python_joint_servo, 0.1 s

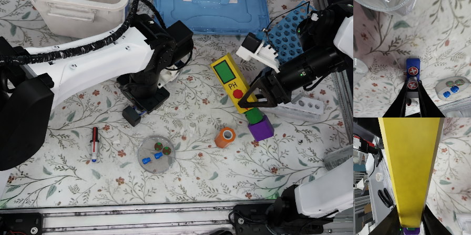R joints -7 99 69 -80 -41 -60, 248 -222 126, -18 68 -71, 67 -45 -60, 35. L joints -48 127 100 -68 0 -1, 271 3 39, -5 6 -100, -73 -68 0, 20. Camera -1 3 694, 34 -12 -93, -4 -99 11
right.servo_j([-0.115, 1.722, 1.209, -1.391, -0.711, -1.050])
right.gripper.move(0.035)
left.servo_j([-0.841, 2.222, 1.754, -1.189, 0.005, -0.021])
left.gripper.move(0.020)

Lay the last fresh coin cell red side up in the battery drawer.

right.gripper.move(0.000)
left.servo_j([-0.838, 2.220, 1.724, -1.164, 0.010, -0.017])
left.gripper.move(0.000)
